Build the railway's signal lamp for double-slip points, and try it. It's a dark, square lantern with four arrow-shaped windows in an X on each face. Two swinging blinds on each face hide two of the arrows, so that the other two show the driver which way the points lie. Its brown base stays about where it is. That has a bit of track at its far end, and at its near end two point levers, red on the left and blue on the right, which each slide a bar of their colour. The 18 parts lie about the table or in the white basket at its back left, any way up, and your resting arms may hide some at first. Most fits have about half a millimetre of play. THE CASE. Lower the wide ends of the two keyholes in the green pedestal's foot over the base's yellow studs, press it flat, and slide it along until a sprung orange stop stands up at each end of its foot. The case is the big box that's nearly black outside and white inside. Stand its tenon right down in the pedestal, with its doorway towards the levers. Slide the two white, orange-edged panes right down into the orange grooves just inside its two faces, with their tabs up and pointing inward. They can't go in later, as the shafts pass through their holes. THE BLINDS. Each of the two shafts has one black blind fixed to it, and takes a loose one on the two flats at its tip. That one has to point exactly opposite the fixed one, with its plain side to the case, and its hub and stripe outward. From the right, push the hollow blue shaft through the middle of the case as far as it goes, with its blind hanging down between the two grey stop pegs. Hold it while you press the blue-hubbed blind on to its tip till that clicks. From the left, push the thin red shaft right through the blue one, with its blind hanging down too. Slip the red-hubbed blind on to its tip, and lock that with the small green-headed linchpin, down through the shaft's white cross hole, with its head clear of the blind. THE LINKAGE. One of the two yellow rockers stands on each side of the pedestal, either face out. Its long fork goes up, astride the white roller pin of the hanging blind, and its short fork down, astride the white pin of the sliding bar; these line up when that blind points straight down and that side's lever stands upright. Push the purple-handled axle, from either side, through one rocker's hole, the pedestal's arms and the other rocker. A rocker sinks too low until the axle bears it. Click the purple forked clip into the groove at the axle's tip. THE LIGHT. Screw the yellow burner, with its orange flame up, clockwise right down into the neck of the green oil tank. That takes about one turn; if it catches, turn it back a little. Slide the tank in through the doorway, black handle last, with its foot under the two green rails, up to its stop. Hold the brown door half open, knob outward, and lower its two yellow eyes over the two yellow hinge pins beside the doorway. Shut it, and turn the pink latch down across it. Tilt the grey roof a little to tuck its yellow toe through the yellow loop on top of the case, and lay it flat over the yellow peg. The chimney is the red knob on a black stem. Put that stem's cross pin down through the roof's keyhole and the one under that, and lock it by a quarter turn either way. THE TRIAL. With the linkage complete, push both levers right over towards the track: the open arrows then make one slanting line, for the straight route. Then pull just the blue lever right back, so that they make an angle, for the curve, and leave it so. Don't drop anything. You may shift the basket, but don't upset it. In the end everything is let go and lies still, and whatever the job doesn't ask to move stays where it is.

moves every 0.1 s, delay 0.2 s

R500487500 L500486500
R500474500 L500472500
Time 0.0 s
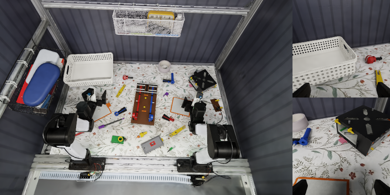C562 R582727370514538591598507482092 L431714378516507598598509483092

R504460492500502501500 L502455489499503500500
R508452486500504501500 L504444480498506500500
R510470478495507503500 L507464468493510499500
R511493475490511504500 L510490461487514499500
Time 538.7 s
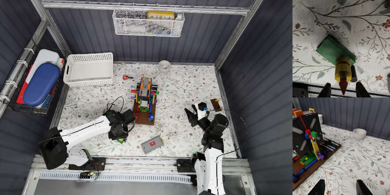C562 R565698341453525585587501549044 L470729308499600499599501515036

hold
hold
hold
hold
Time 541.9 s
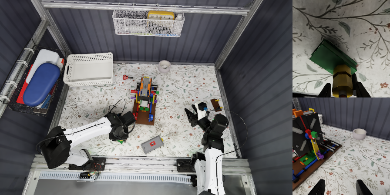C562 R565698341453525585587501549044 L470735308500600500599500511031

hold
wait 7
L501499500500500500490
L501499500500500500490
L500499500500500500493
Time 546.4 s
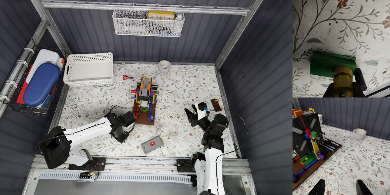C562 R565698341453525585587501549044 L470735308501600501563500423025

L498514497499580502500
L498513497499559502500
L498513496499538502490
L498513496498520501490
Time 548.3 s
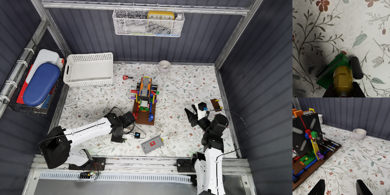C562 R565698341453525585587501549044 L470735309500600502486502401026

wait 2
L501500499499500500514
L501501499499500500508
L501501500500500500505
L500500500
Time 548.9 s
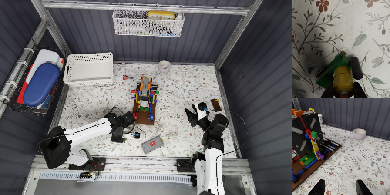C562 R565698341453525585587501549044 L470735309501600501486501401036

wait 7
L500495501
L500489501
L500484501
L498482499
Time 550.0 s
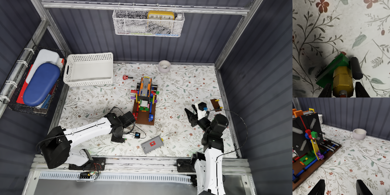C562 R565698341453525585587501549044 L471734309502600502486502401034

L496488497
L495492497
L495495497
L496496498
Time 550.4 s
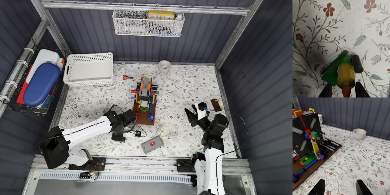C562 R565698341453525585587501549044 L471731310501600501486502401034

L497496499
L498496499
L498496500
L498498500
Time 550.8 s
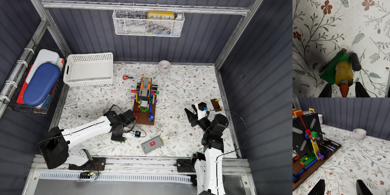C562 R565698341453525585587501549044 L471731309501600501486501401034

hold
hold
hold
L500504501499502500500
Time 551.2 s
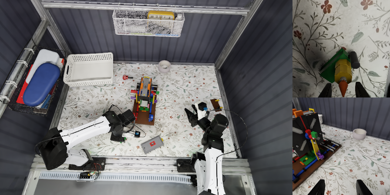C562 R565698341453525585587501549044 L470730309501600501485502401034

L500507501499503500500
L500510500498504501500
L500512500498504501500
L499515499498503501500
L499518499498502501500
L498517498498502501500
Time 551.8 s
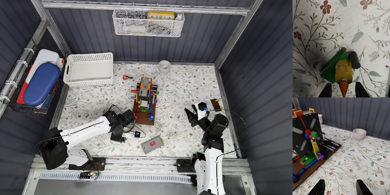C562 R565698341453525585587501549044 L471731309501600502483502401034

L498514498498501501500
L498511499
L498510498498501501500
L498510498497501502500
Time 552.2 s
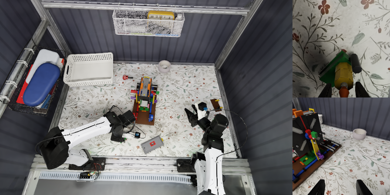C562 R565698341453525585587501549044 L471733309501600502483502402034

L497510498497501502500
L497508498497501501500
L498505498
L501501498
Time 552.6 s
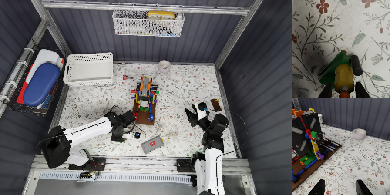C562 R565698341453525585587501549044 L470735309499600501483500402034

L502500499
hold
L501500499500500500494
L501500499500500500494
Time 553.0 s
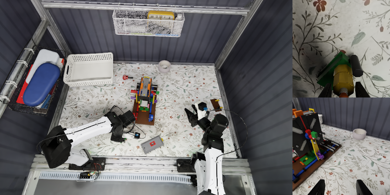C562 R565698341453525585587501549044 L470735309500600500482500402033

hold
hold
hold
hold
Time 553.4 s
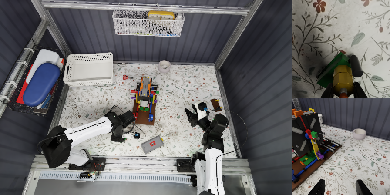C562 R565698341453525585587501549044 L470735309500600500482500402027

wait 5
L500500501500499500490
L500500501500499500490
L500500500500500500493
L500500500500500500493
L500500500500500500494
L500500500500500500504
hold
hold
hold
L500500500500522500500
L500501500501545500500
L500502500501564500500
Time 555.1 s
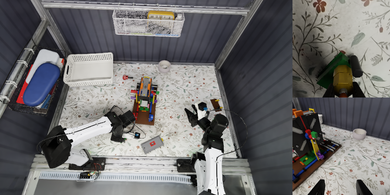C562 R565698341453525585587501549044 L470735309500600500480500402025

L500503500501574500500
L499504500501579501500
L499505499501582501500
L498505499501561501490
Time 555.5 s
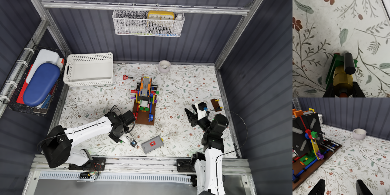C562 R565698341453525585587501549044 L471735309501600500427501432025

L497505500501539502490
L496505500501521502504
L500500500500500500500
L500500500500500500500
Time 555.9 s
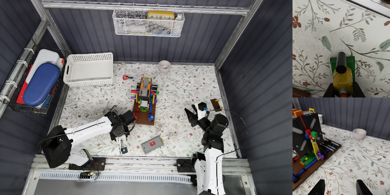C562 R565698341453525585587501549044 L472735309503600499404502472025

hold
hold
hold
hold
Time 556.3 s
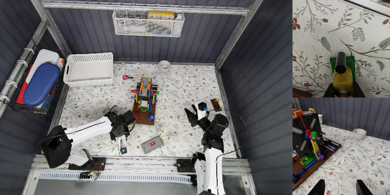C562 R565698341453525585587501549044 L472735309503600499404502471025

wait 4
L500500500500501500514
L500500500500500500509
L500500500500500500505
hold
hold
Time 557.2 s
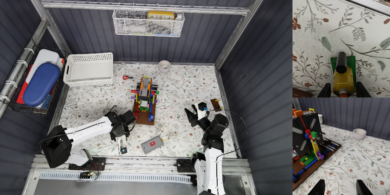C562 R565698341453525585587501549044 L472735309503600499404503472034

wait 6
L499494499
L499489499
L499483500
L501479501
L501482501
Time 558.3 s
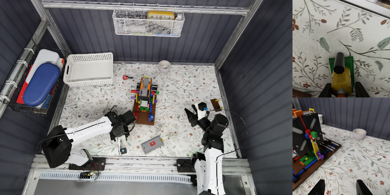C562 R565698341453525585587501549044 L471734309501600498404501472034

L500487500
L500491500
L501493501
L502493502
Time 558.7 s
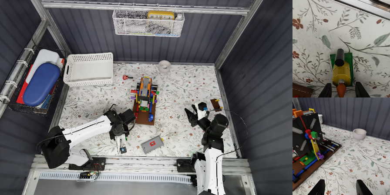C562 R565698341453525585587501549044 L471732309501600498404500472034

L503494502
L502495502
L501498501
hold
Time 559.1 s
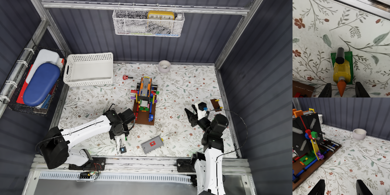C562 R565698341453525585587501549044 L471730309502600499404502472034

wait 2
R488504493499501500500 L498494502
R476509485498501499500 L495487504
R466514478496502499500 L493481506500499499500
R479519484494504500500 L494485505
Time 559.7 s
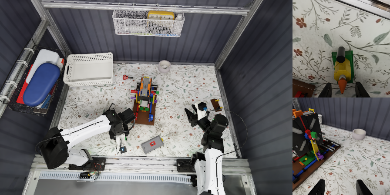C562 R559696338450522584585497552044 L472727310503600499404503472034

R486525487491508500491 L492491503499495498500
R487530488489511499491 L493496502499491497500
R477529481490509498495 L493496503499487494500
R488524489492510498500 L495499501499489495500
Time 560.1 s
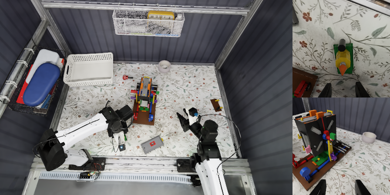C562 R547699331446524581583498555036 L470723312506600501406506467034

R495524493492515497500 L495501500498488495500
R495525494493517497500 L496503501497487494500
R482524485494513497500 L495502503498484492500
R494521494495514497500 L497502502498487493500
